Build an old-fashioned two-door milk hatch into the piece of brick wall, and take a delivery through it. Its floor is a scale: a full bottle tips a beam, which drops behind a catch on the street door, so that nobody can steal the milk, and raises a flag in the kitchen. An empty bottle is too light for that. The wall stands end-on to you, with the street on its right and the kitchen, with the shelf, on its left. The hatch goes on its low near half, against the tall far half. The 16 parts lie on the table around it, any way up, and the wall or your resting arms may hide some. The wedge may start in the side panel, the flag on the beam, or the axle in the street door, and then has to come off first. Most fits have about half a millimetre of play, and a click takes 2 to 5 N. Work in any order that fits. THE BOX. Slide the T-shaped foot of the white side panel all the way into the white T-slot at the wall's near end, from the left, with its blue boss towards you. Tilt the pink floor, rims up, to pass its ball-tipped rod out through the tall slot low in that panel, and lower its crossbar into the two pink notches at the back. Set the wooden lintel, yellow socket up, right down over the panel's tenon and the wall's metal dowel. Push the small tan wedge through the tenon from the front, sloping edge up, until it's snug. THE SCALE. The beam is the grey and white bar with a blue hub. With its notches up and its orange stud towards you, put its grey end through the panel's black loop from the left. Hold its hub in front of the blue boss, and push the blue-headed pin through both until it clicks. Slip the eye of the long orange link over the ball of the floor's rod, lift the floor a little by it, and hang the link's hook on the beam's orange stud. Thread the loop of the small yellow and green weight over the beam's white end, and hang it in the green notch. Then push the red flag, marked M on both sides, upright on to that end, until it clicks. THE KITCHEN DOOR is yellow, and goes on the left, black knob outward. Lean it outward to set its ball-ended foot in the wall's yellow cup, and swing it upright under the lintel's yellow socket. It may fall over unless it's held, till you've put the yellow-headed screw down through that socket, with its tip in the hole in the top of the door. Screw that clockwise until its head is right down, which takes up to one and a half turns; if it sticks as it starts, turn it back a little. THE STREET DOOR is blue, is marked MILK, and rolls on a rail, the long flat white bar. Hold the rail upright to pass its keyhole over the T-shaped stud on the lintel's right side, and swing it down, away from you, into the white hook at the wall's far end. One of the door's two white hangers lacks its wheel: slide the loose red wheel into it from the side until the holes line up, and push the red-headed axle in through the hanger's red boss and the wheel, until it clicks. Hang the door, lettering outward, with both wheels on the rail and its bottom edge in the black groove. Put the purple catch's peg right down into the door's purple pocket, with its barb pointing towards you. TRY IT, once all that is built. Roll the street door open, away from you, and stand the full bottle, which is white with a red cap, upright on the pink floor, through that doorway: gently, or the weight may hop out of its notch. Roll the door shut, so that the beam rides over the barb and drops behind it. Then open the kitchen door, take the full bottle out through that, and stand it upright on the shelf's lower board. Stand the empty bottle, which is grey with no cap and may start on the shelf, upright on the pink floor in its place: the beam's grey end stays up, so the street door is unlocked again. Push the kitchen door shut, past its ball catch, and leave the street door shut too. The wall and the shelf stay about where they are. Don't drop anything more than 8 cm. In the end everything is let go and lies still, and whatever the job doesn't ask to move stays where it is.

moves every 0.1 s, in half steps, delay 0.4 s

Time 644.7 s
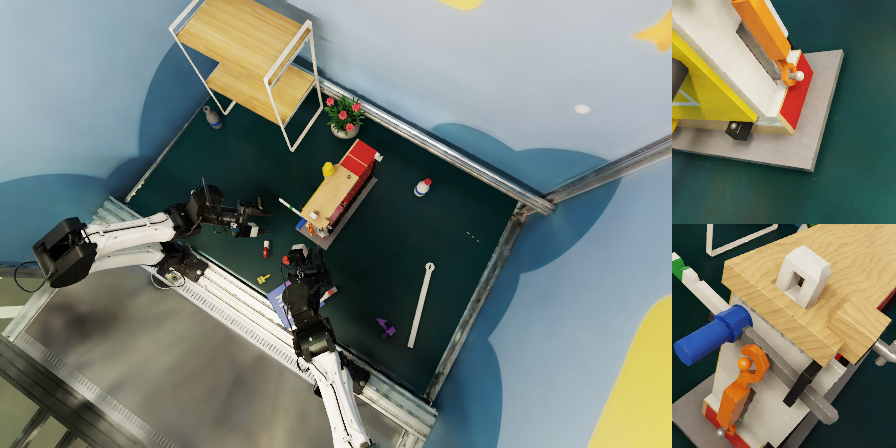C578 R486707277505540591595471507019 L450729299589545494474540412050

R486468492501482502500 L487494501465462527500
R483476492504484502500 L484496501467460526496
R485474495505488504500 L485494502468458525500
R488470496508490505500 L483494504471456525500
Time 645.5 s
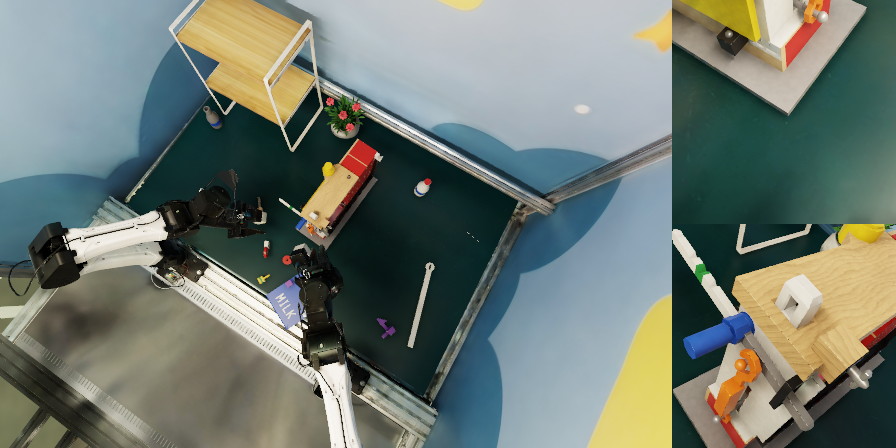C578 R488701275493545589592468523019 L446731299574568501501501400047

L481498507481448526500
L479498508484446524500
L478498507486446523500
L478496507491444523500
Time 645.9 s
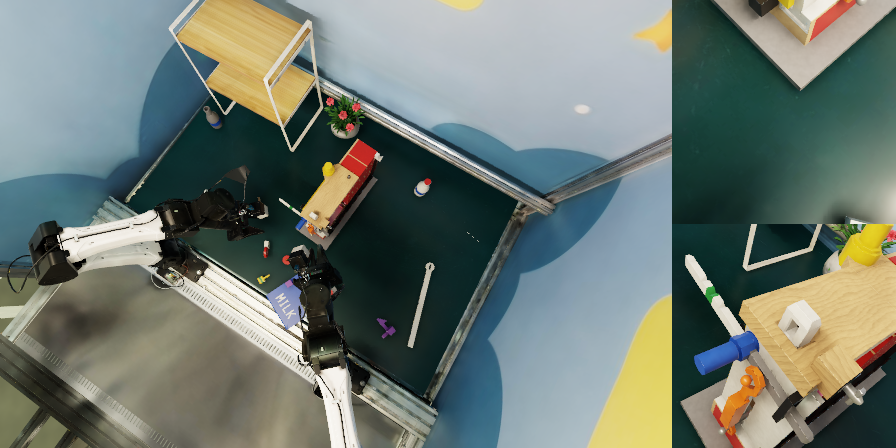C578 R487697275490542590592469525019 L443730299564577506521490403047

L478496509493442523500
L478494509498442520495
L474494512502440518495
L474494512506440517500
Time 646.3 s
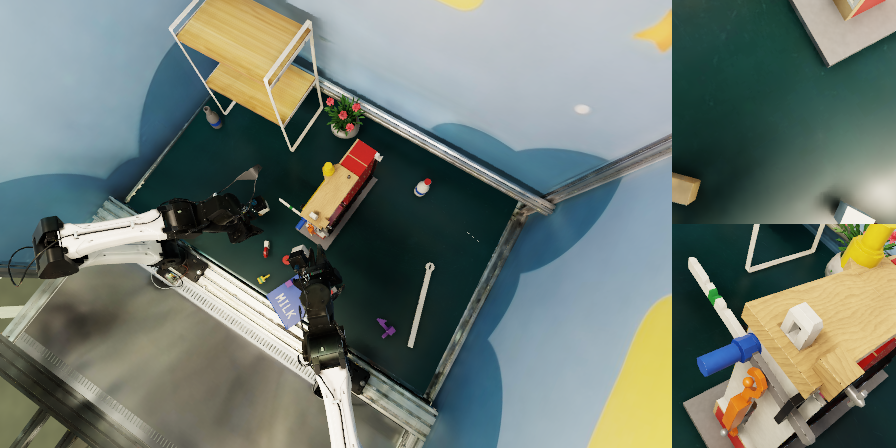C578 R487697275489542590592469525019 L441730298551585512544486411047

L475492513510438515500
L476490515513438513500
L472490515518438510500
L472488515523438507500
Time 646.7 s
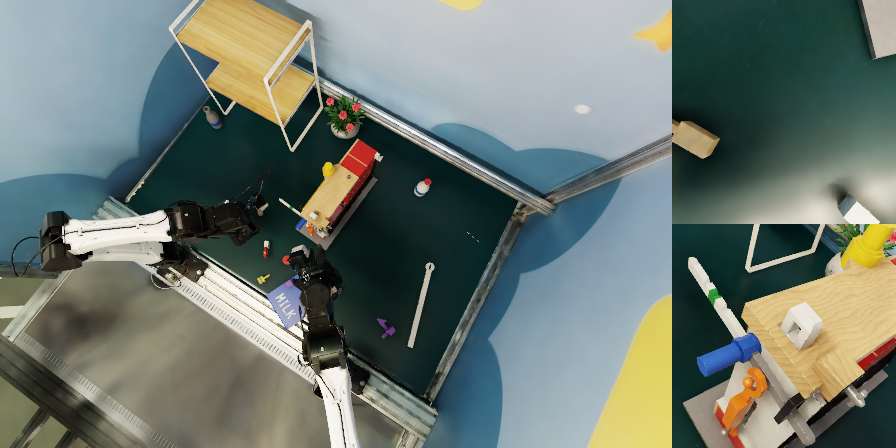C578 R487697275489542590592469525019 L439730298537590521566490426043

L472488515527440504500
L475486516532440501500
L475484516534442497500
L475486513535444495500
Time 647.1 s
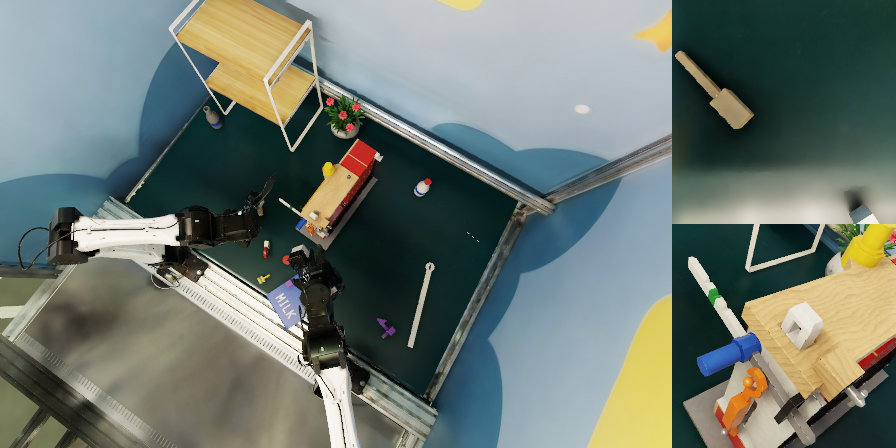C578 R487697275489542590592469525019 L436730298523592533584498445042

L476486511532446491500
L483490506525446491500
L491492501519446493500
L503494501509450492500
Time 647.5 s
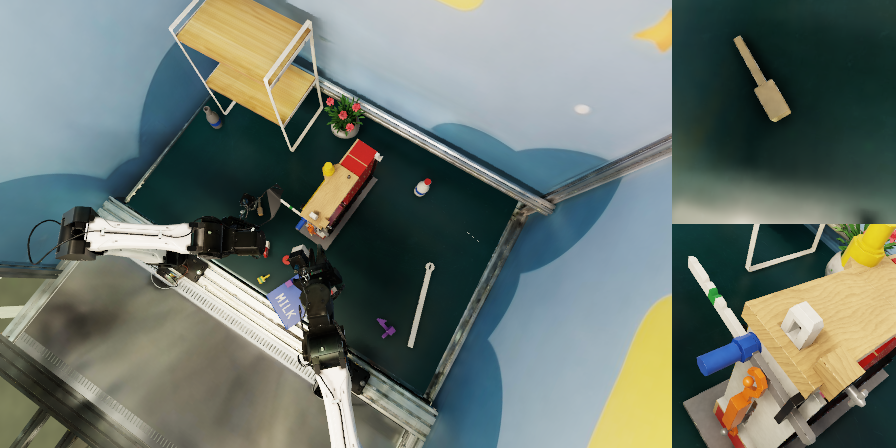C578 R487698275489542590592469525019 L435731297513588545594504465042

L510494501501458494500
L507492500498466497500
L500492500497478499500
L494496502497484502500
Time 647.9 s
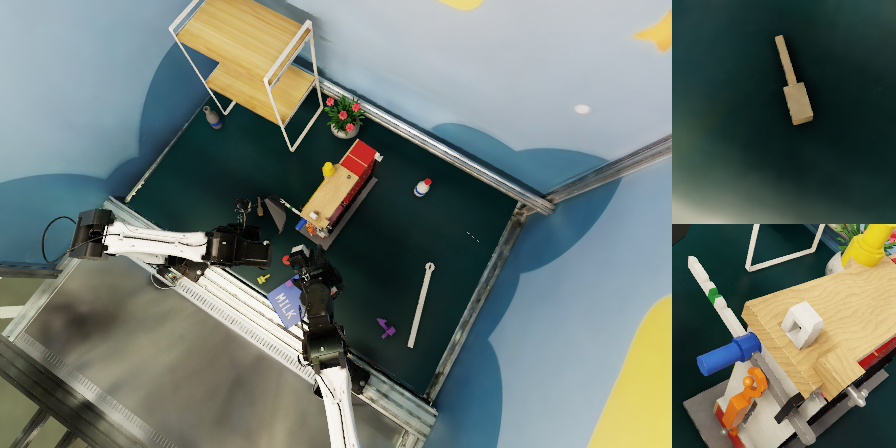C578 R487698275489542590592469525019 L435731296502583555600502493042

L492498503496486505500
L498496504496486505500
L502496503496486505500
L502496503496486505500
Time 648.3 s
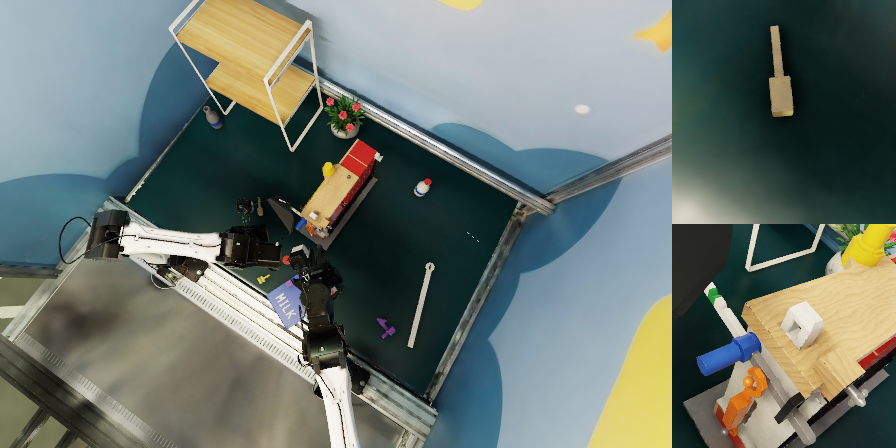C578 R487698275489542590592469525019 L439731295498585553600497508042

L495496503497490507500
L488496503500492507500
L482496502500496507500
L483496504503498508500
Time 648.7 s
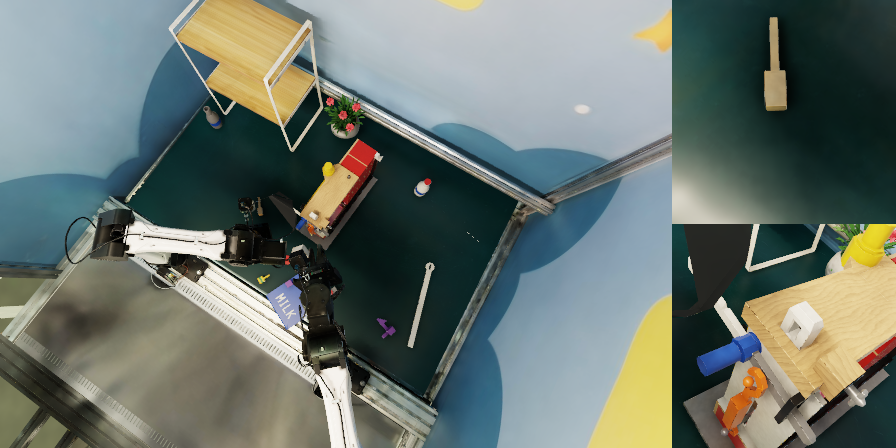C578 R487698275489542590592469525019 L441731295496586550599496514042

L483496504503498508500
L484496505503498508500
L486496504503498508500
L490496504
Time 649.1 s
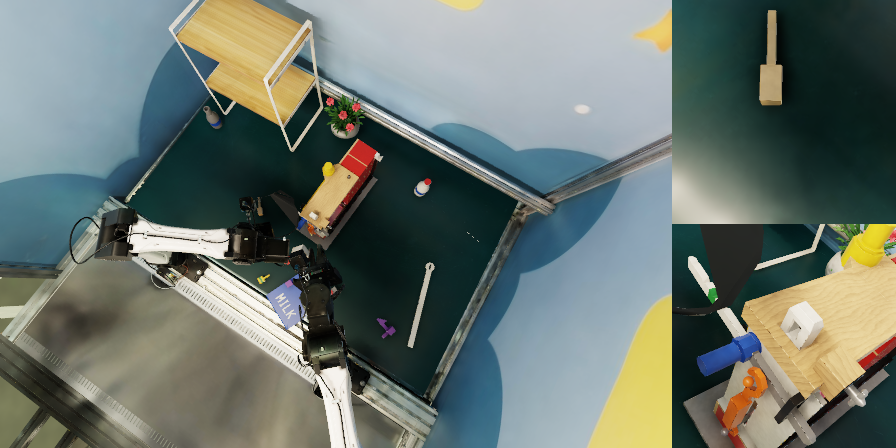C578 R487698275489542590592470525019 L442732295495587548598496518042

L495496503
L498498504
hold
hold
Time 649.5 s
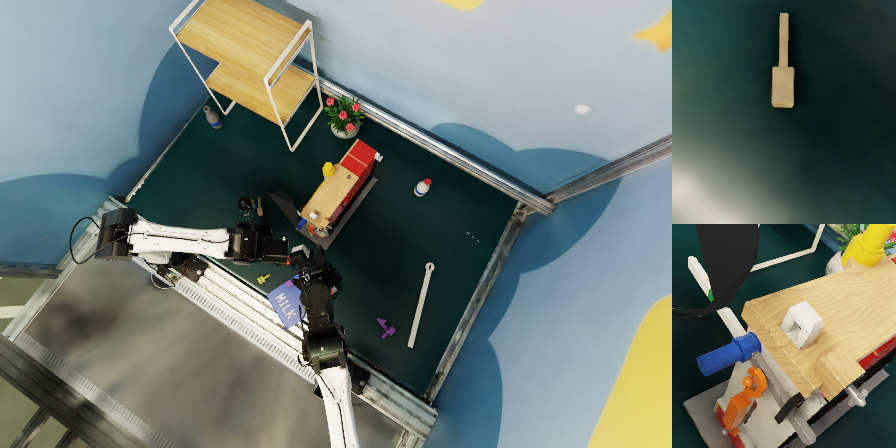C578 R487698275489542590592470525019 L441731295493587548598498518042

hold
hold
L504500517486508497493
L503502531471516495493
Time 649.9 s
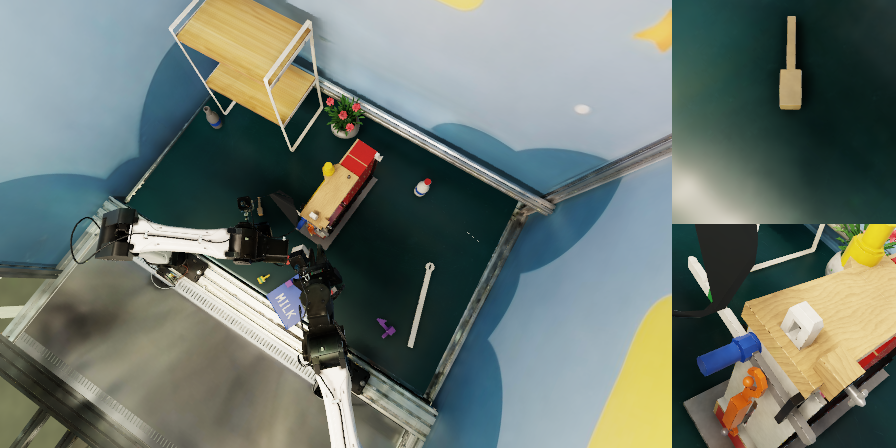C578 R487698275489542590592470525019 L440731295491587548598500519042

L498500553455518493492
L494494558448520488500
L499494536456522487500
L503494524464520488500
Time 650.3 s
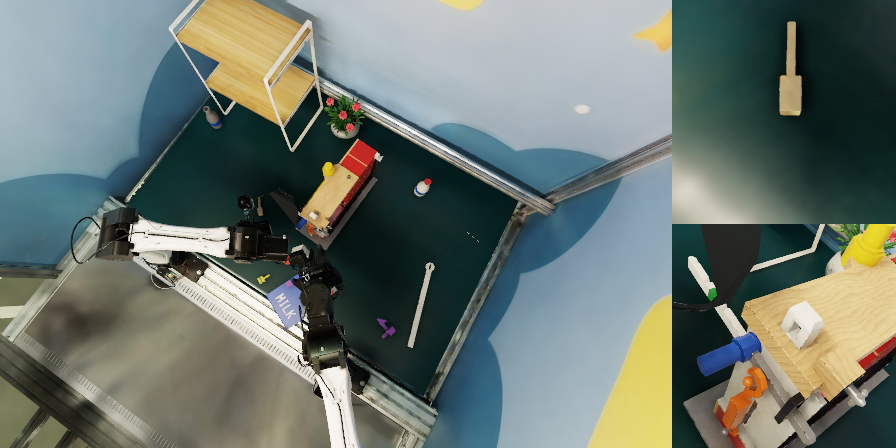C578 R487698275489542590592470525019 L439731297490588547598501519038

L513492518470518486500
L514486522473512484500
L512486526479508485500
L511492510484510489500
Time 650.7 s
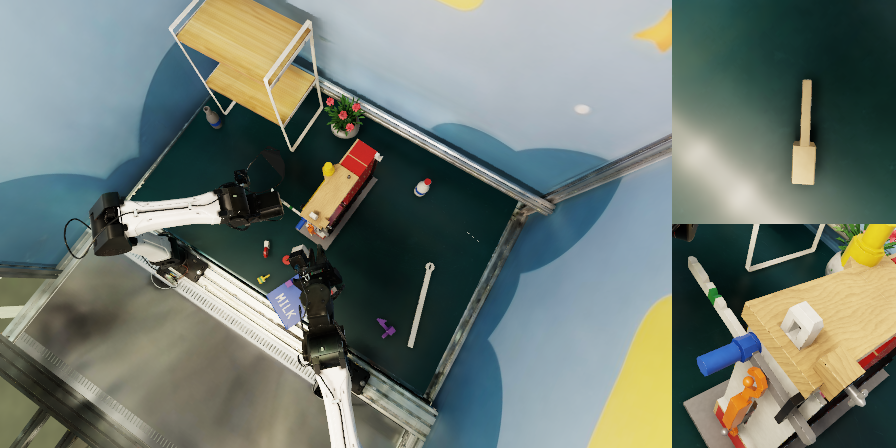C578 R487698275489542590592470525019 L435732310490595529598504520032

L511498502486510492495
L510500501489508493495
L509500506489504493500
L508498509490502492500
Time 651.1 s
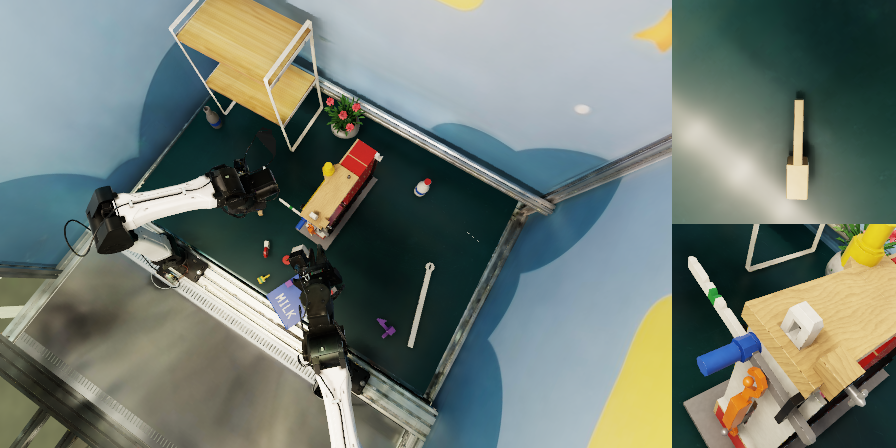C578 R487698275489542590592470525019 L435730315495598519598501519032

L511498510490502492500
L510498508490504492500
L510498505491504494500
L510498501493506493500
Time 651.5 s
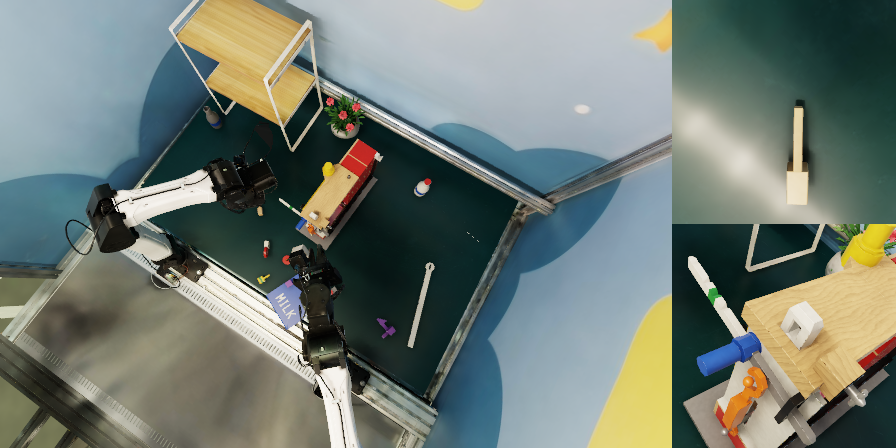C578 R487698275489542590592470525019 L435730317496599515598501519028

L512498497494506494500
L513500494494506494500
L513500494496506493500
L512500492496504493500
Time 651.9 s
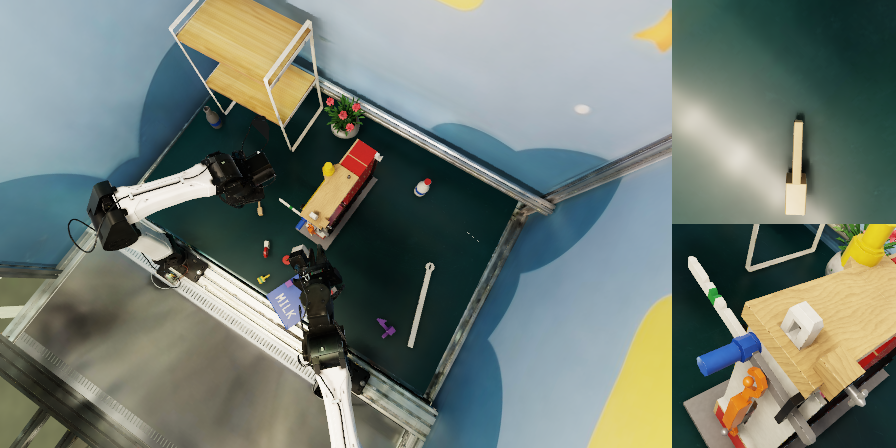C578 R487698275489542590592470525019 L434729320497599513598501520028

L512500492496504493500
L511500495497504495500
L510500496
L507500500
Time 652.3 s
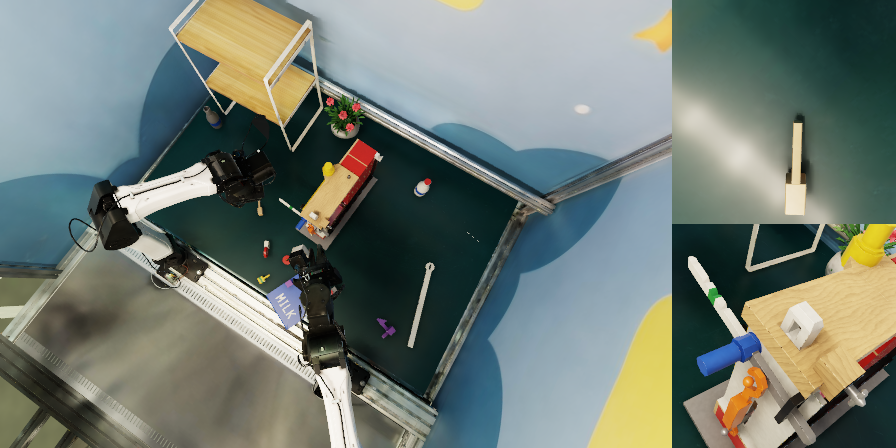C578 R487698275489542590592470525019 L434729320497599512598501520028

L506500501
L503500501
L503500501
hold
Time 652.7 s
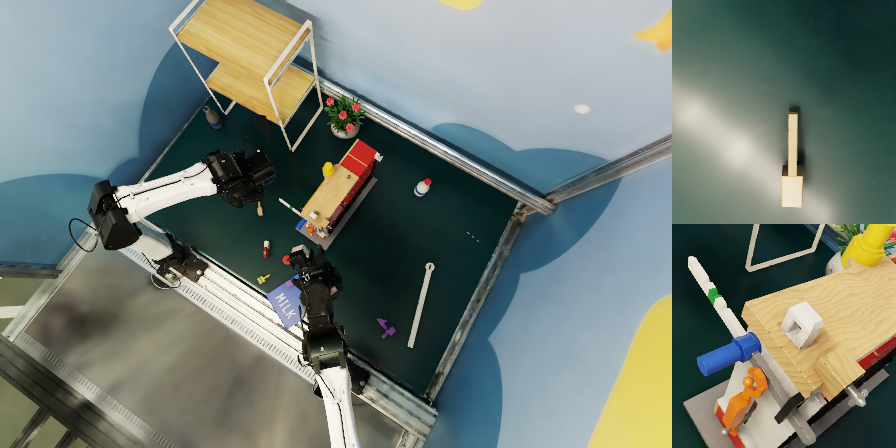C578 R487698275489542590592470525019 L435730319498600510598500518028

hold
hold
L503504501517496501500
L508510502534490502500
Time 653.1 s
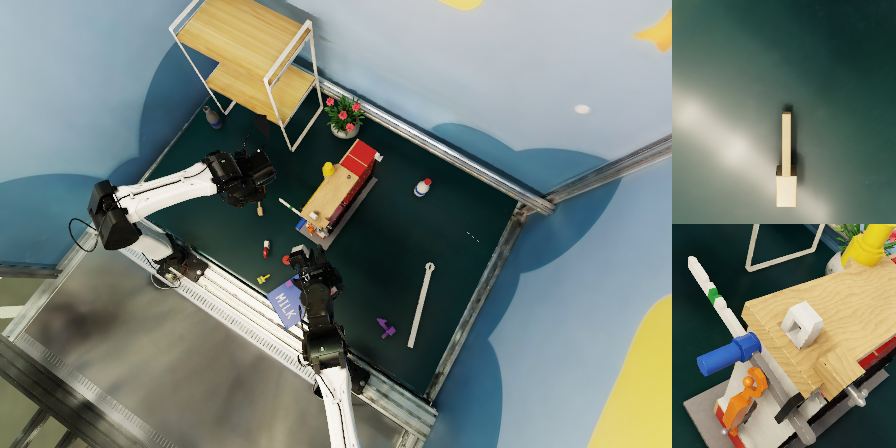C578 R487698275489542590592470525019 L436730319500600510598499518028

L506518491549488502500
L504518483557488504500
L501512483564486500505
L505510485568486499505
L507516481568488499506
L510522479568490499500
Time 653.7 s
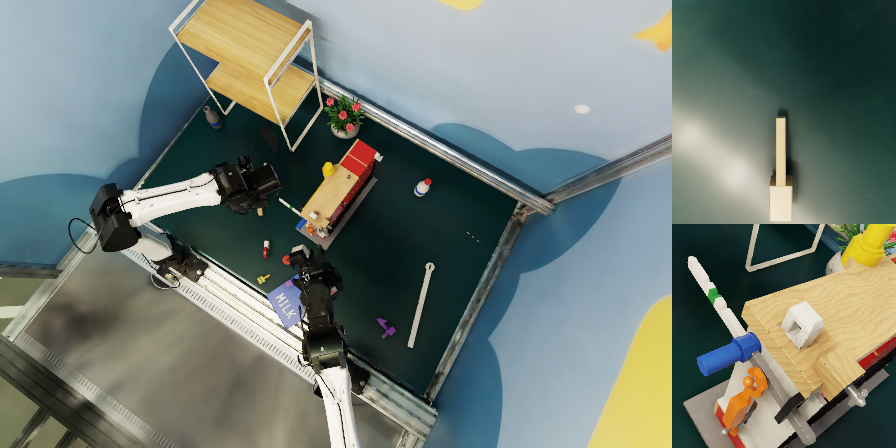C578 R487698275489542590592470525019 L437733317496598522599500517028

L505518492551490498500
L495530510538492500500
L493530526526494500500
L491534527520498502500
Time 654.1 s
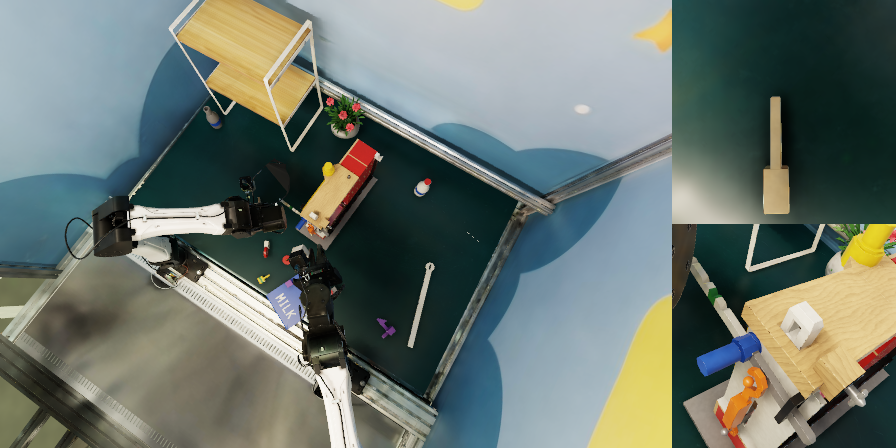C578 R487698275489542590592470525019 L439737311495589545599498516033

L492528521514498503500
L488522522509498504500
L486516523508498505500
L481520522507500507500
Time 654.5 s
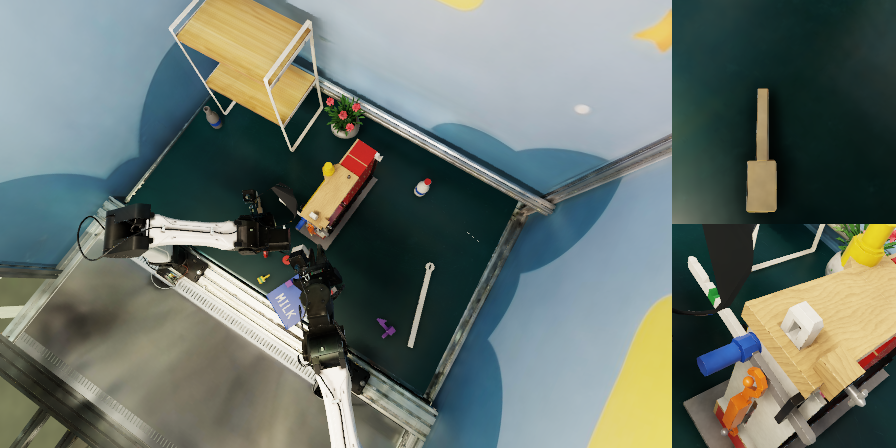C578 R487698275489542590592470525019 L440741308495579561599495515034

L479518518506500510500
L477518517506500510500
L479516518506500510500
L475518521506498510500
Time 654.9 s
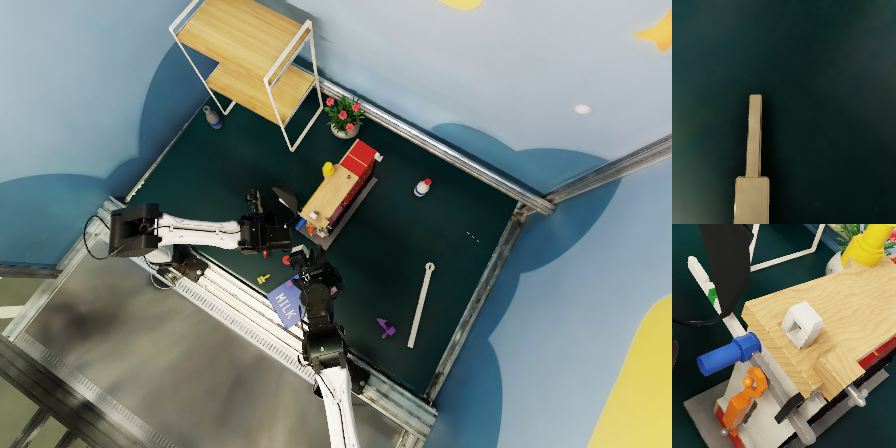C578 R487698275489542590592470525019 L441746310495578563598494516034

L476518518505498511500
L478514514504500510500
L480510510505500508500
L481506507504500507500
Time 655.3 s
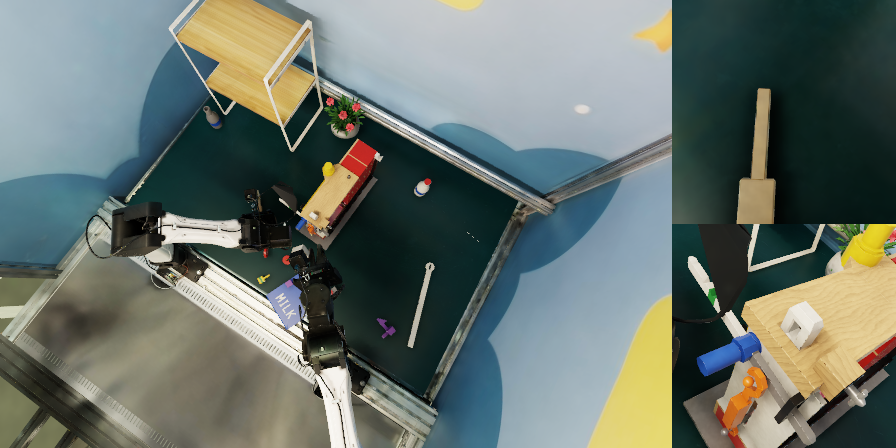C578 R487698275489542590592470525019 L440747312494577563599495516035

L483504506504500507500
L483504506504500507500
L485502507504500507500
L490500506503500505500
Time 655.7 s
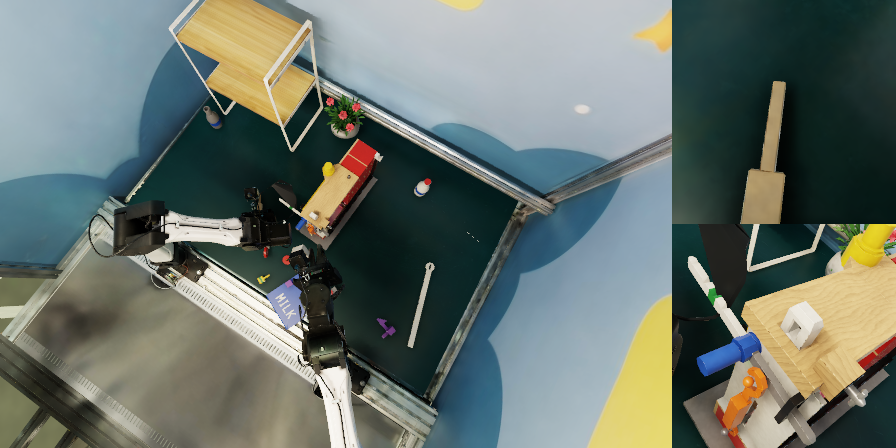C578 R487698275489542590592470525019 L439749313493577563599496517035

L493500504
L494502502
L497502499
hold
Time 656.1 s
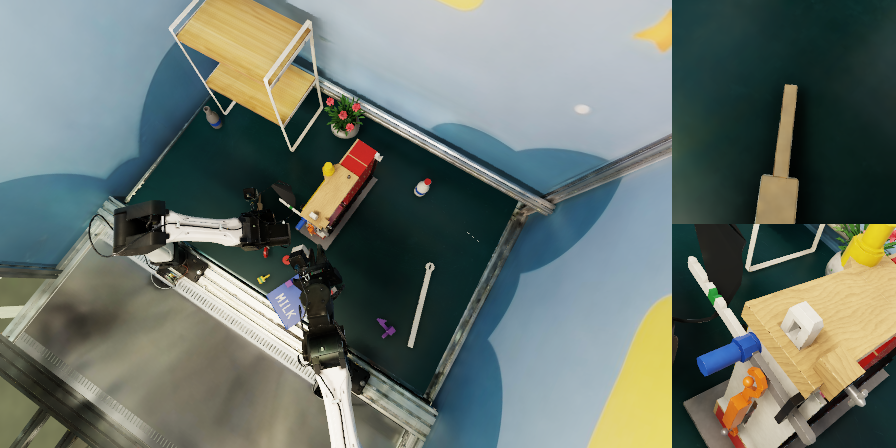C578 R487698275489542590592470525019 L438749313491577564599497517035

hold
hold
hold
L501498497500500500483
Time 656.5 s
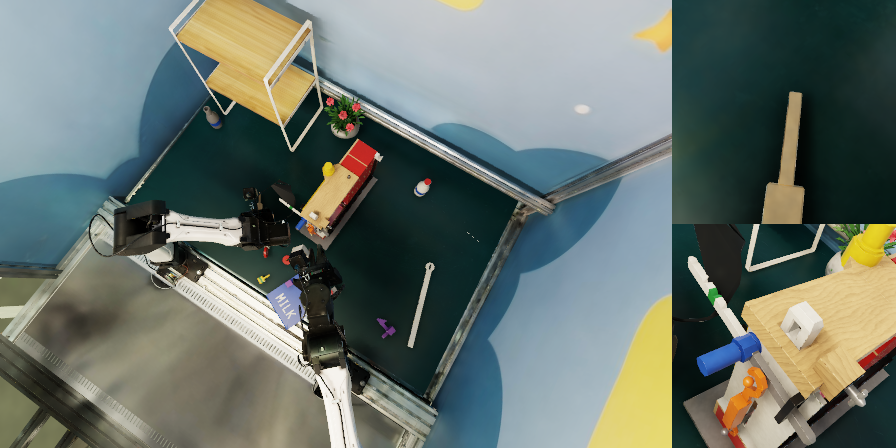C578 R487698275489542590592470525019 L437749314491576565599498517035

L501500494500500500483
L502500496500500500472
L503498498500500500481
L503498498501500497487
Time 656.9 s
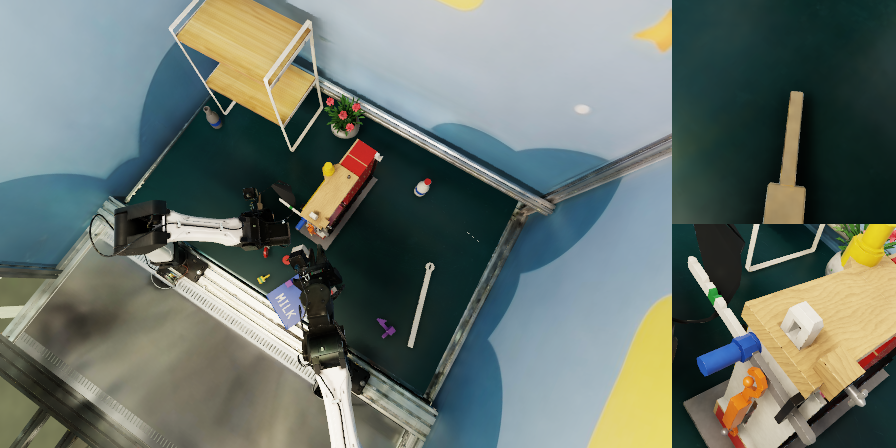C578 R487698275489542590592470525019 L437750314490576564599499517031

L503498498501500497487
L503498498501500497487
L503498498
L503498498
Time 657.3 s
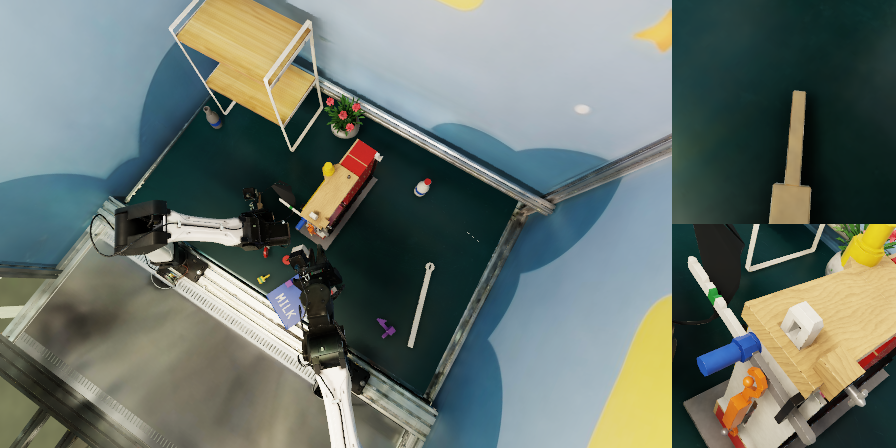C578 R487698275489542590592470525019 L437750314490576565599499516013

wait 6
L501498502499500498514
L501498502499500498505
L501498502500500500521
L500498500500500500514
L500498500500500500510
hold
hold
hold
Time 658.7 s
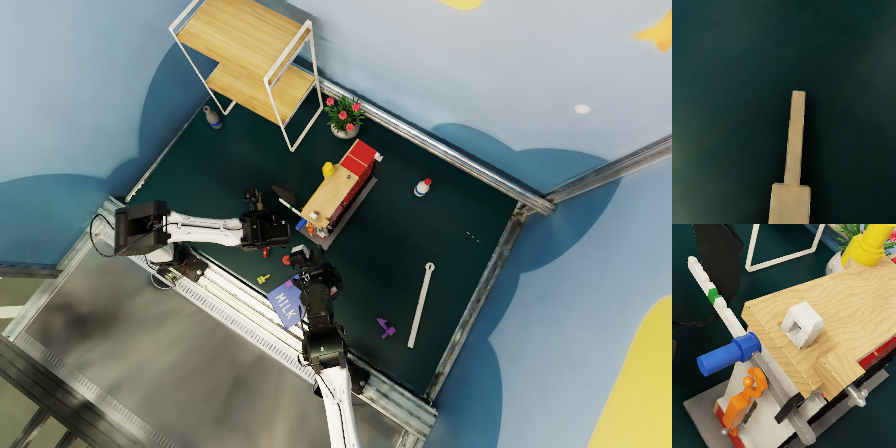C578 R487698275489542590592470525019 L437750314490576565599499516030

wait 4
L500498507499504498500
L499498513499506498500
L499498517499508498500
L497500521497510499500
L498502523497512499500
L500504519497514499500
L504504510497510499500
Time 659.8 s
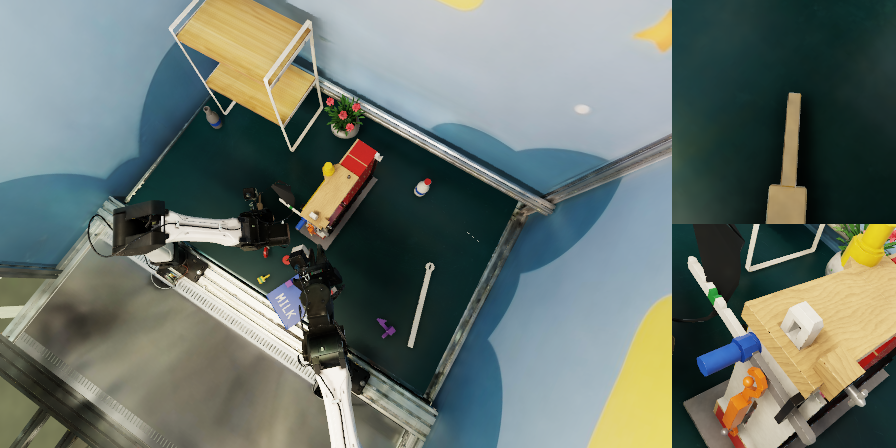C578 R487698275489542590592470525019 L437749314491576565599498515035

L507504503497508499500
L506506501497506499500
L503506501
L502506499
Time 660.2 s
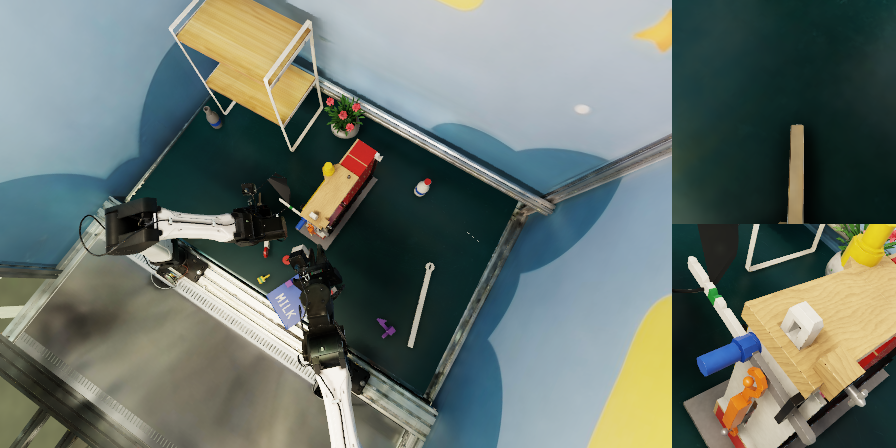C578 R487698275489542590592470525019 L436749317494576565599499511035

L500506500
hold
hold
hold
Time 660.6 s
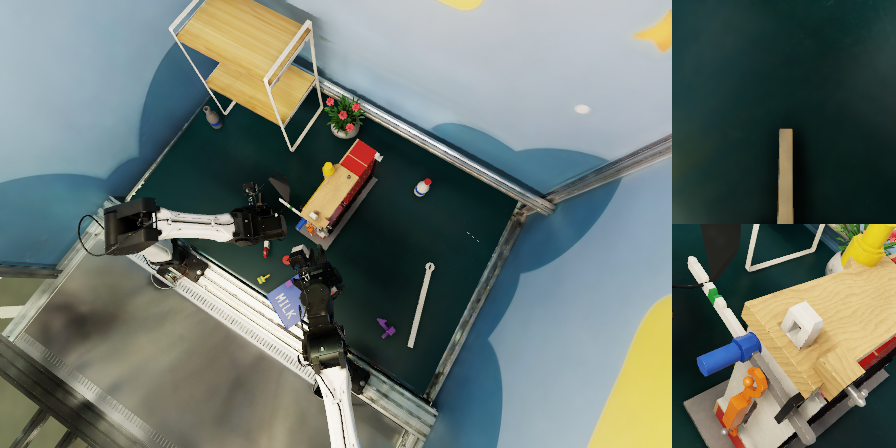C578 R487698275489542590592470525019 L436749318495575565600499508035

hold
hold
hold
L499500498500498500483
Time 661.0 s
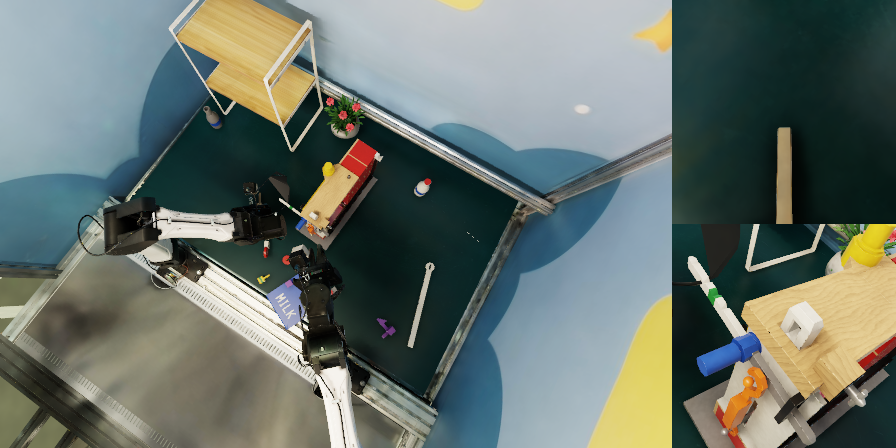C578 R487698275489542590592470525019 L436749318496576565600499508035

L497500499500498500483
L497500499500498500472
L497500499500498500481
L497500499500498500487
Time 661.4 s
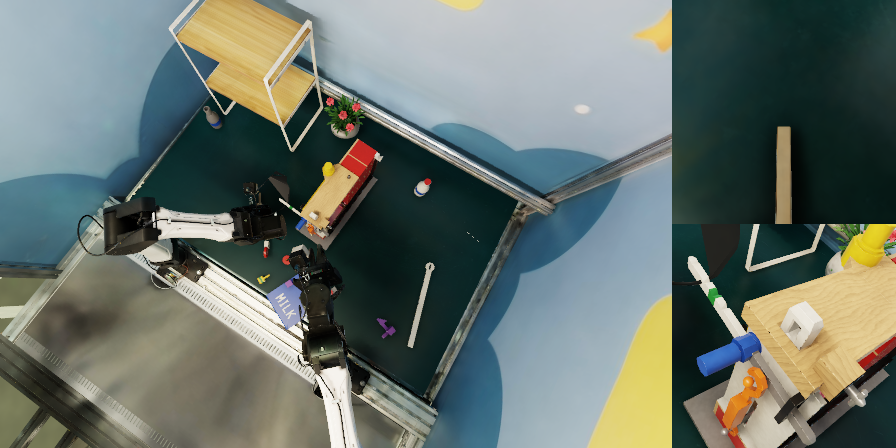C578 R487698275489542590592470525019 L437749318496576564600498508035

L498500501500498500487
L497500499500498500487
L498498501
L500498500
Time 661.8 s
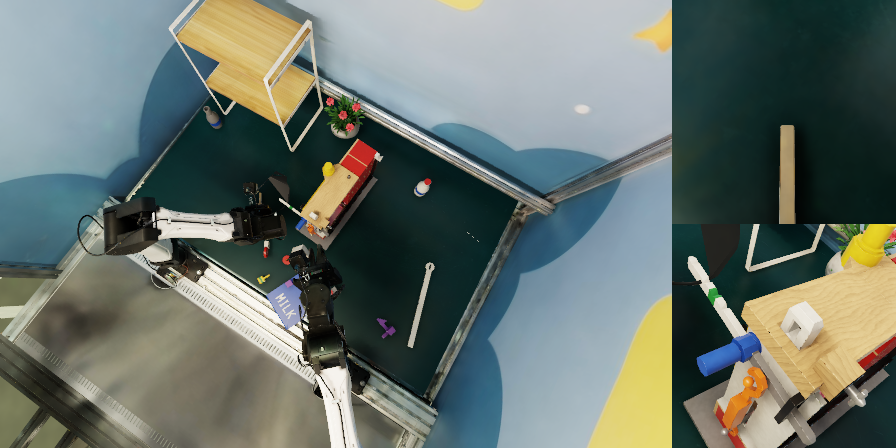C578 R487698275489542590592470525019 L437749318496576564600498508013

L500500500
hold
R492492503510486496500 L486474497498500508490
R485486507520472494500 L475448494498502515490
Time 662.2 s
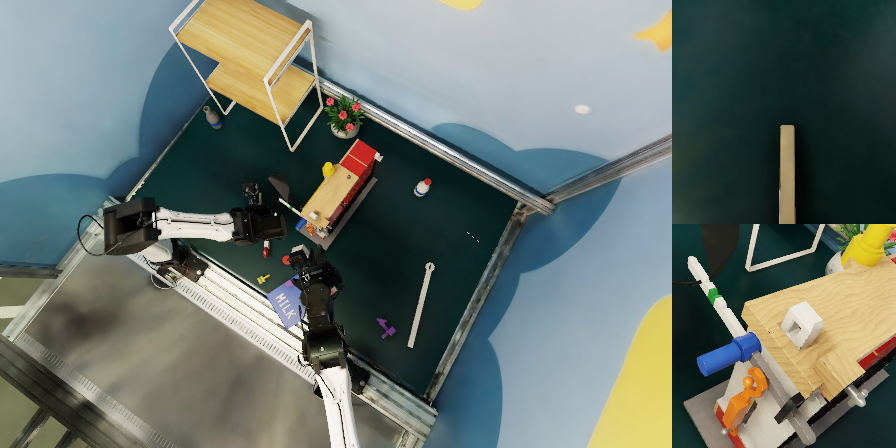C578 R487698275489542590592470525019 L436749317496576564600498508013

R487486506526462493500 L485420488498504511490
R486488504530456491500 L501406483499506506490
R482484502528460492500 L505420482500508504490
R481484500528458492500 L512434464500514504490
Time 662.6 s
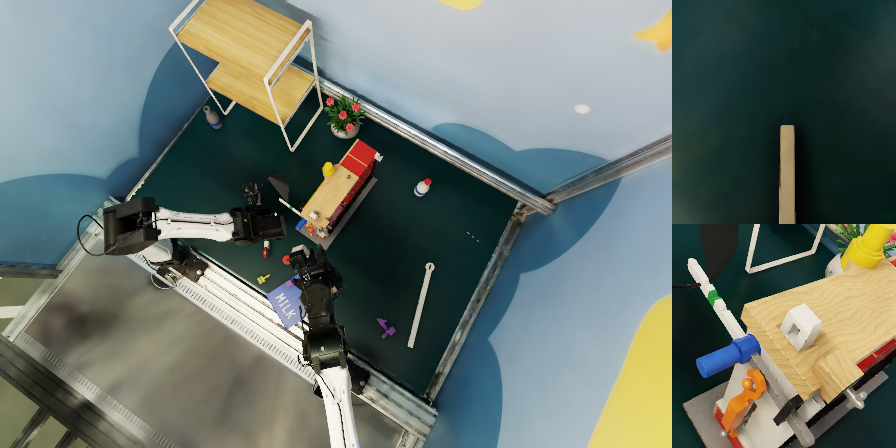C578 R487697275489542590592469525019 L436749317495577564600499509014

R486488500530458491500 L521444451500520504490
R493496500529460489500 L532440442501524502490
R494504499526458488500 L539434442502526499490
R496506498527456487500 L539432442502526499490
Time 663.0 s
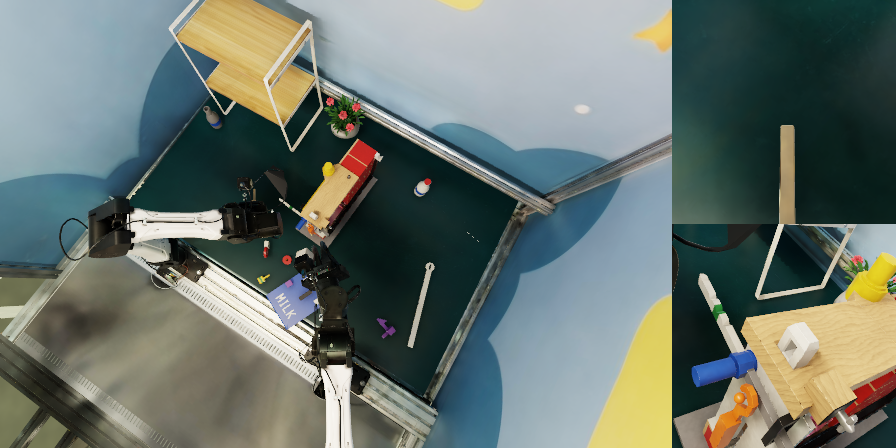C578 R489697277478533592587464534019 L435736316494577564600501508014

R501506497529456489500 L537434443502526499490
R501512497525460491500 L539436442502526499490
R501512497521466492500 L542438443503528498490
R501512497519470493500 L545438443504528500490
